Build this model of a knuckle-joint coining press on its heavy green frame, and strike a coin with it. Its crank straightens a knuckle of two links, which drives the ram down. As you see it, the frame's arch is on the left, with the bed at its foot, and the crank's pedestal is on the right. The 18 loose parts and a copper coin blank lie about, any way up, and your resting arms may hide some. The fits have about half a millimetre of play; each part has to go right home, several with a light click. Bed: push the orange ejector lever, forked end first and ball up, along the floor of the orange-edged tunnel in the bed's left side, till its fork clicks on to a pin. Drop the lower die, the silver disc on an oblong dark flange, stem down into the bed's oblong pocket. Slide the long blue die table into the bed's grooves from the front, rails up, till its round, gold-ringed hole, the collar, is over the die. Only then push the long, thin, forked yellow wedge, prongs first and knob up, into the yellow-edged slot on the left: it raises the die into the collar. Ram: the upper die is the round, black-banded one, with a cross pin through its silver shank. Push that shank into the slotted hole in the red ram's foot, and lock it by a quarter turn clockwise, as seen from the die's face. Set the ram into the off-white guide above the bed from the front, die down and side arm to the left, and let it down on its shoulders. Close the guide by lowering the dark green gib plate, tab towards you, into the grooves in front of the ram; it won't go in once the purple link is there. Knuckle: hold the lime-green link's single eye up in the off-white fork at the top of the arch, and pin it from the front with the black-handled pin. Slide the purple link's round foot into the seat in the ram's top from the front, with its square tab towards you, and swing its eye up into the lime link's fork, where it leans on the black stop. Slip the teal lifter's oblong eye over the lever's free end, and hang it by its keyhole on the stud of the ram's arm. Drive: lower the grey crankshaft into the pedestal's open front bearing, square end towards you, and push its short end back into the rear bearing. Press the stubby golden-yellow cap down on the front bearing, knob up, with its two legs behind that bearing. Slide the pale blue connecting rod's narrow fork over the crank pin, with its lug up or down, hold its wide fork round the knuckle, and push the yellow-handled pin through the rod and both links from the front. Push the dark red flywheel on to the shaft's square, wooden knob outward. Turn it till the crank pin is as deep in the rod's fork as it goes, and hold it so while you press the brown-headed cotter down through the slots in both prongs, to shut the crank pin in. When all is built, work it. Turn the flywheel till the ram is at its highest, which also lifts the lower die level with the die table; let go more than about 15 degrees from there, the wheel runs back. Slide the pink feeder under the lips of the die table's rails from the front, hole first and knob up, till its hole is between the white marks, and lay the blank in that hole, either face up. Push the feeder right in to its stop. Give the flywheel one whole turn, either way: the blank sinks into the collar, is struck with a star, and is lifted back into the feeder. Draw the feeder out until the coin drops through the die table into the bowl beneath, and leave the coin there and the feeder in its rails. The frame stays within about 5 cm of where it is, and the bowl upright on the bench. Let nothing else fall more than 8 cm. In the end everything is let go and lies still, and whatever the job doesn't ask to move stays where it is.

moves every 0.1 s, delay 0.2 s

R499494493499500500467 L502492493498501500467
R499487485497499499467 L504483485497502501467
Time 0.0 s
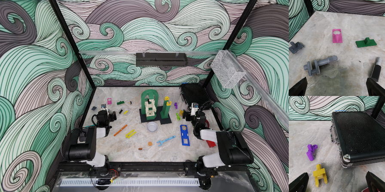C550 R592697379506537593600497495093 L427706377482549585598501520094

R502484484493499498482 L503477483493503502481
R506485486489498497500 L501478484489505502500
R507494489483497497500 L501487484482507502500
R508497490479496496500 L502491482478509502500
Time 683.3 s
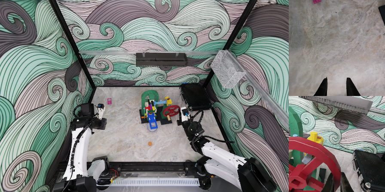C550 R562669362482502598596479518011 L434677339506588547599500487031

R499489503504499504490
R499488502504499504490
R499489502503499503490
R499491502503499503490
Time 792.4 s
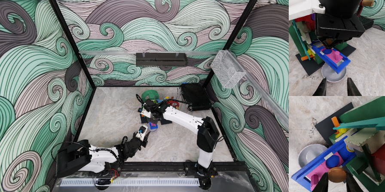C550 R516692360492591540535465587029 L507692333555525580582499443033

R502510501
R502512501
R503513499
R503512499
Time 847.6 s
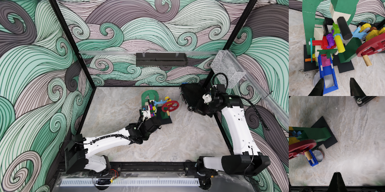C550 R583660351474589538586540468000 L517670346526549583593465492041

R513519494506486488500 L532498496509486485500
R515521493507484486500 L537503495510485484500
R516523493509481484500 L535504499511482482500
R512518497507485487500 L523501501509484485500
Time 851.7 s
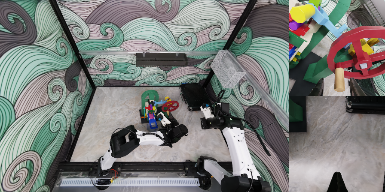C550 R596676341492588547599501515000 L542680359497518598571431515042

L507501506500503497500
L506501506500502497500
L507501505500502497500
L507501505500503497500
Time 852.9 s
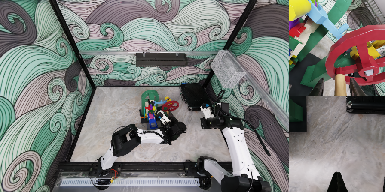C550 R596676341492588547599501515000 L542681362498518598571431514042

L503498500
L502499500
hold
hold
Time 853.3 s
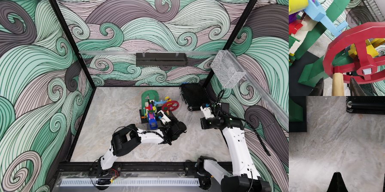C550 R596676341492588547599501515000 L544681362501518598569429513042

hold
L500499500500499501460
L500499500500499501460
L500499500500499501480
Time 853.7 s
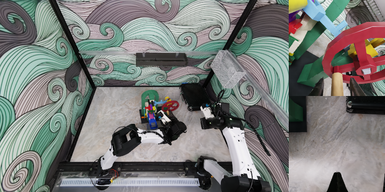C550 R596676341492588547599501515000 L544681362501518598569429512021

L499500500500500500485
L499499499500500500485
L499499499500499500485
hold
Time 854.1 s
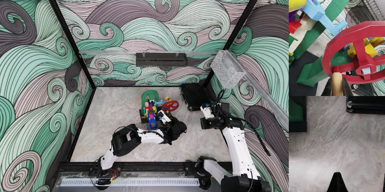C550 R596676341492588547599501515000 L544681362501518598569429513016

hold
hold
hold
hold
hold
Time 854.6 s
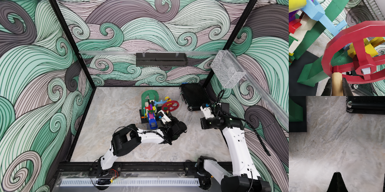C550 R596676341492588547599501515000 L544681362500518598569429513016

hold
hold
hold
L492502502500497503506
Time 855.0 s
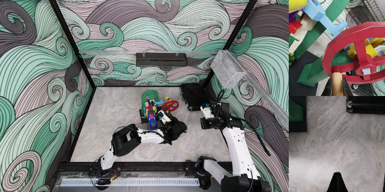C550 R596676341492588547599501515000 L544681362500518598569429513016

L485504503501494506500
L481504502501494506500
L477505502500494506500
L476504502500495506500
L474502501500495506500
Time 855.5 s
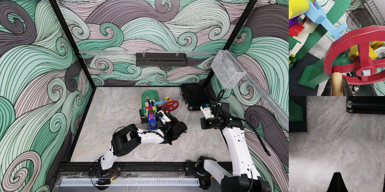C550 R596676341492588547599501515000 L543681362498517599569429514017

L475501501499496506500
L476500501499496506500
L479499500499498506500
L481497499499499505500
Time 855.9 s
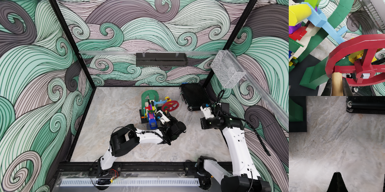C550 R596676341492588547599501515000 L541679362497517599569429514017

L483495498499499504500
L485493498499499504500
L487491498500499503500
L489489497500500502500
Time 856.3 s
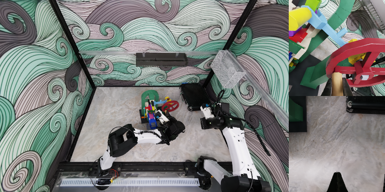C550 R596676341492588547599501515000 L540678361500518598569429513017

L491488497
L492486496500501501500
L491485497
L490482499
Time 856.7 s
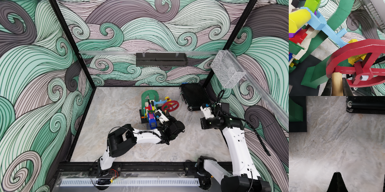C550 R596676341492588547599501515000 L540678361500519598569429513017

L489479499
L490476498
L491473498
L493471499
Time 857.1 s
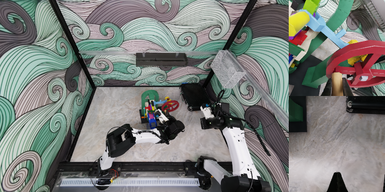C550 R596676341492588547599501515000 L539677361500520598570430514017

L496469498
L500467498
L502465498502500497500
L503462499503500495500
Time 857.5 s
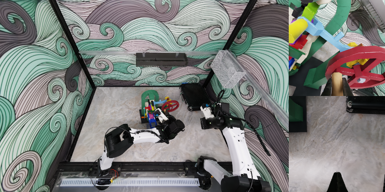C550 R596676341492588547599501515000 L538675361500521598573433515017

L506461501503500493500
L509459501504501491500
L512458502504501490500
L516459503504502488500
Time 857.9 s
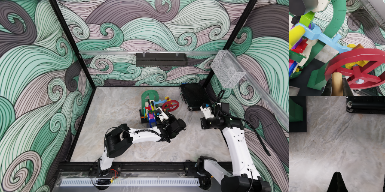C550 R596676341492588547599501515000 L537673361497522597577438517017

L520459503505502486500
L524463504504503485500
L525474504503504487500
L520489502501504493500
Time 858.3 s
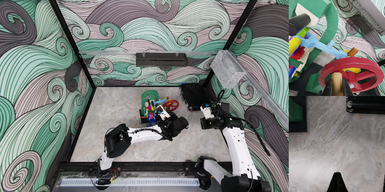C550 R596676341492588547599501515000 L540663362496519598573434516017

L512497500501502497500
L509498500500502497500
L508499499500502498500
L507499499500502498500
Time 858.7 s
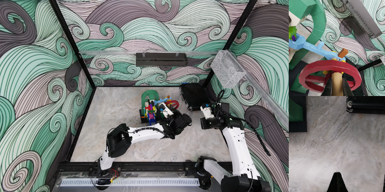C550 R596676341492588547599501515000 L543661363498518598571431514017

L507499499500502498500
L506499499500502498500
L506500499
L505500499
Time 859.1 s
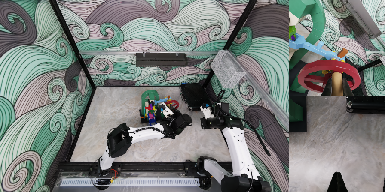C550 R596676341492588547599501515000 L543661363498518598570430514017

L505500499
L505500499
L504500499
L504500499
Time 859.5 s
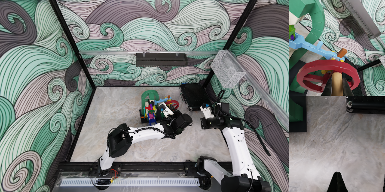C550 R596676341492588547599501515000 L544661363498518598570430514017

L503500499
L503501499
L502501499
hold
